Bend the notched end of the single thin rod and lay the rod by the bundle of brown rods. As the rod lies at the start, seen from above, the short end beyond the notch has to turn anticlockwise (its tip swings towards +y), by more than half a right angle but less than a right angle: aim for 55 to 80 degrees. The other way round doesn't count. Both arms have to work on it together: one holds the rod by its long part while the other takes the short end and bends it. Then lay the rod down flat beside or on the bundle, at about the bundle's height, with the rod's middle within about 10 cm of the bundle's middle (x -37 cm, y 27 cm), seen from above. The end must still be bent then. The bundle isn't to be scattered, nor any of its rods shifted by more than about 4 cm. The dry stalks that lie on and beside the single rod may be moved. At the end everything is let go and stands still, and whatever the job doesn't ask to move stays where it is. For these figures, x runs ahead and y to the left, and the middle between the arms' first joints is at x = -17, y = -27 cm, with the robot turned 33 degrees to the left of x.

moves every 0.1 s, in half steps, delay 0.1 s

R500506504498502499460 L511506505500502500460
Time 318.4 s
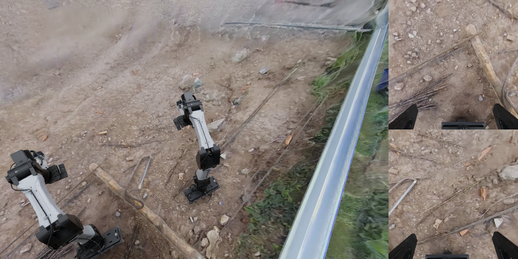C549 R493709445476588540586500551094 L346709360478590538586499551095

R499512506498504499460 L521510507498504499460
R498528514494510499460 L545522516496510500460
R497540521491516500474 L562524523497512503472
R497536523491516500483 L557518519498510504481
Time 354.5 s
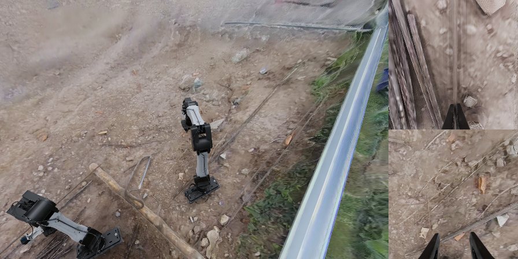C549 R499745464494598518592499539039 L310797324485598485425499566005

L520522485494496495496
L520522485494496495496
L520520485494496493496
L525522483493496490496
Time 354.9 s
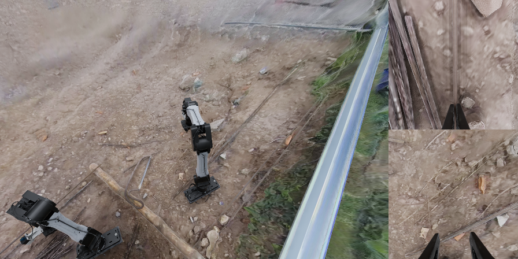C549 R499745464494598518592499539039 L309797325483597485425497566005

L525520483493496490496
L525520483493496490496
L525520483493496490496
L525520483493496490496
L525520483493496490496
L521518483493496492496
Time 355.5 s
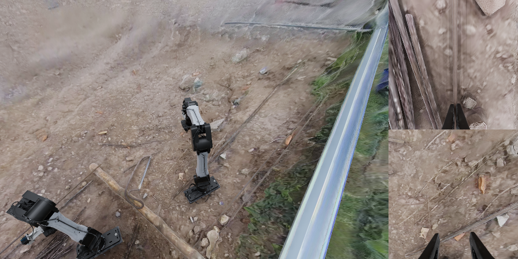C549 R499745464494598518592499539039 L310798324484598485425498566005

L515510487494496495496
L506504492
L502500495
L502500495
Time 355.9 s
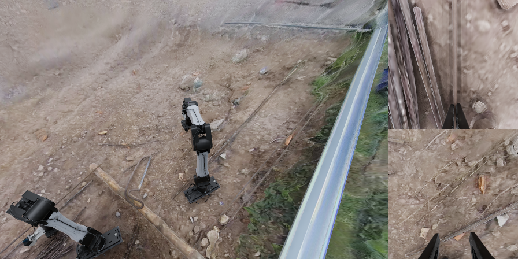C549 R499745464494598518592499539039 L311800323486598483424501565005

L502500496
L502500496
L502500496
L502500496
L502500496
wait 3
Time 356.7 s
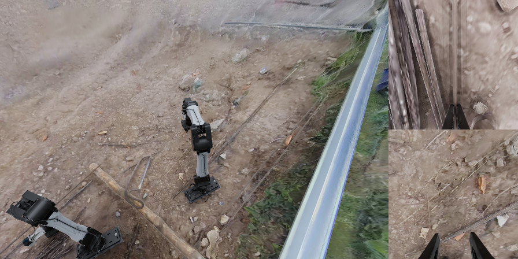C549 R499745464494598518592499539039 L311800323486597482423501564005

hold
L501500498499502497514
L501500498499502497508
L501500498500502500505
hold
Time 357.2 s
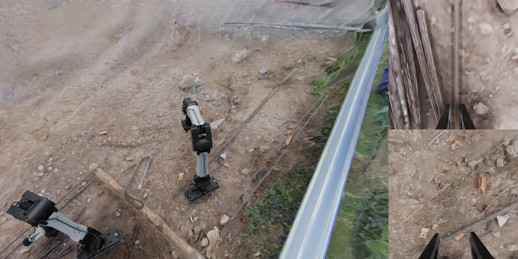C549 R499745464494598518592499539039 L311800322487597481423502564013

hold
hold
hold
hold
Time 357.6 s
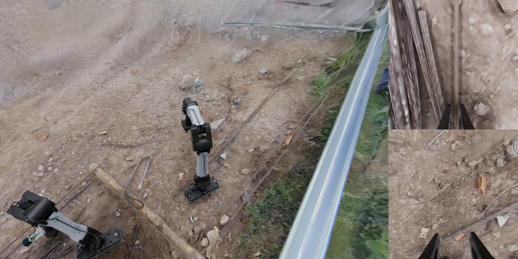C549 R499745464494598518592499539039 L312800322487597481423502564012

hold
L501484503
L501470503
L498436499500500500500
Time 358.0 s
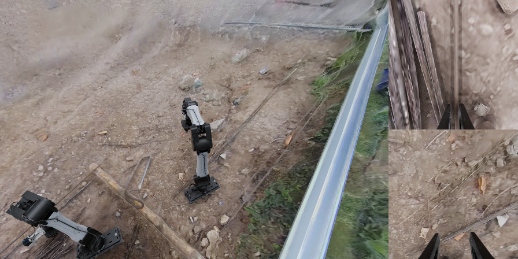C549 R499745464494598518592499539039 L312800322486597481424502564012

L494406495
L477378483495500506500
L467366472488500512500
L466362459481500513500
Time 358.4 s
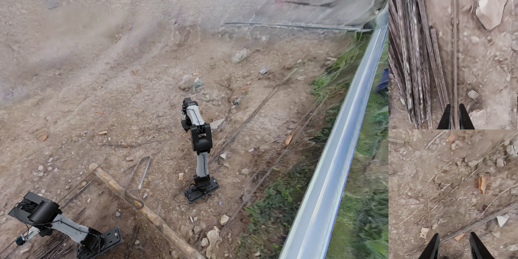C549 R499745464494598518592499539039 L309787321484597481423500564012

L469362451477500512500
L468362449477502512500
L469360447476502514500
L475378454480502511500
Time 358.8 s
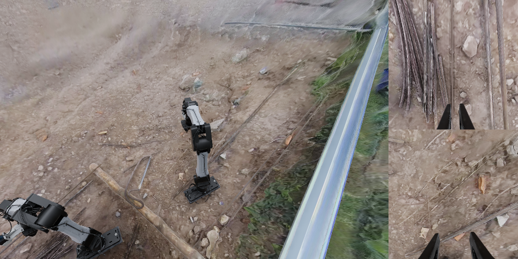C549 R499745464494598518592499539039 L303768315477593473423499563012

L482398461483502510500
L492434474487502505500
L499458487492502503500
L498470495494502504500
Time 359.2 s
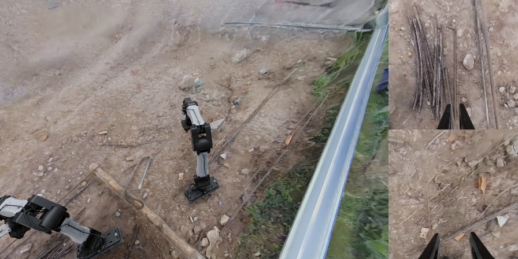C549 R499745464494598518592499539039 L300756310475591466423502564012

L495472498498500505500
L489470500499500508500
L488470501499500508500
L487472501500500511500
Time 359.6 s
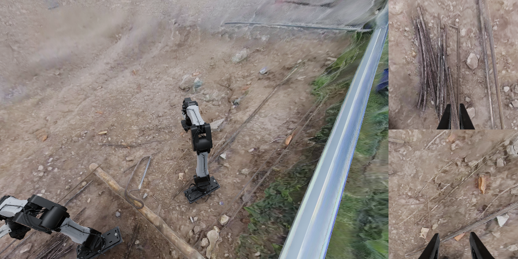C549 R499745464494598518592499539039 L301756309476591465423505564012

L487472501500500511500
L488472501500500511500
L488472501500500511500
L488474501500500509500
L488474501500500509500
L488474501500500509500
L488472501500500511500
L488472501500500511500
L488474501500500509500
L488476501500500509500
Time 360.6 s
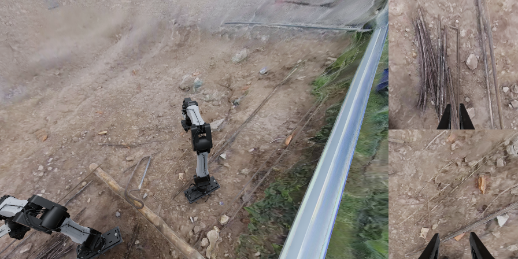C549 R499745464494598518592499539039 L301756309476590465423505564012

L488478501500500509500
L490480502499500506500
L490478502499500506500
L490478502499500508500
L490480502499500506500
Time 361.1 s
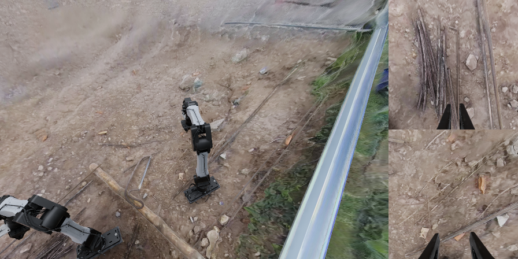C549 R499745464494598518592499539039 L301755309475590465423504564012

L490482502499500506500
L492482503501500507500
L492482503499500506500
L492482503499500506500
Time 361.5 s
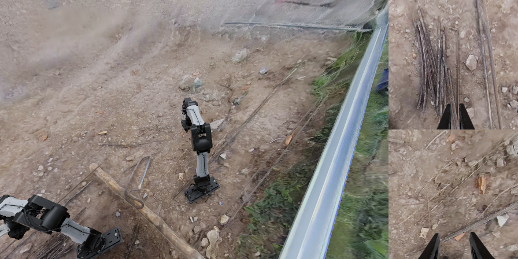C549 R499745464494598518592499539039 L301755309475590464423504564012

L492482503501500507500
L492482503501500507500
L492484503501500507500
L492484503499500506500
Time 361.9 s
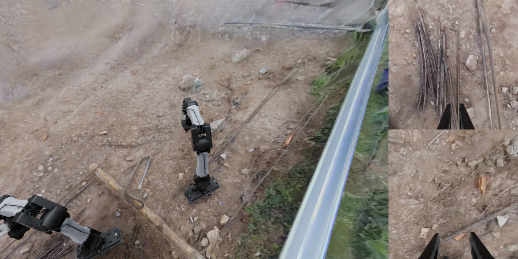C549 R499745464494598518592499539039 L301755309475590464423504564012

L492482503499500506500
L492482503501500507500
L492482503501500507500
L492484503501500507500
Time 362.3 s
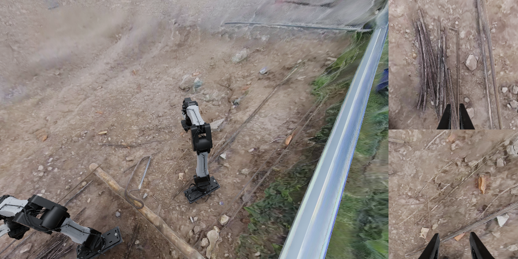C549 R499745464494598518592499539039 L301755309475590464423504564012

done
